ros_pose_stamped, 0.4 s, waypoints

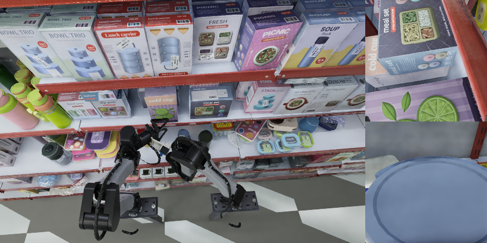R 342 -14 168, 96 -19 -20, -19 -98 4, 74. L 315 68 402, 58 -81 -11, 2 15 -99, 93. Camera -119 -1 1181, 50 -1 -87, -5 -100 -2
right_pose: {position: {x: 0.3422, y: -0.0142, z: 0.1680}, orientation: {x: 0.774, y: -0.060, z: 0.626, w: 0.075}}
right_gripper: {position: 0.0736}
left_pose: {position: {x: 0.3148, y: 0.0675, z: 0.4017}, orientation: {x: -0.188, y: 0.721, z: -0.623, w: 0.236}}
left_gripper: {position: 0.0932}

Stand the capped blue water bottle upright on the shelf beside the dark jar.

right_pose: {position: {x: 0.3403, y: -0.0145, z: 0.1554}, orientation: {x: 0.767, y: -0.077, z: 0.634, w: 0.069}}
right_gripper: {position: 0.0539}
left_pose: {position: {x: 0.3110, y: 0.0680, z: 0.3819}, orientation: {x: -0.216, y: 0.734, z: -0.609, w: 0.209}}
left_gripper: {position: 0.0930}
